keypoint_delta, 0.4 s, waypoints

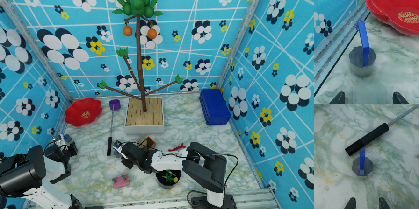R -181 764 303, -63 66 42, 51 -6 86, 27. L -533 809 377, -35 47 81, 91 -3 41, 55. Camera 839, -1 76 65, 100 1 0

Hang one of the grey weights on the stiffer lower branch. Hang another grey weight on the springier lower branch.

R503483497485479505480483498 L499496502480489501491485499
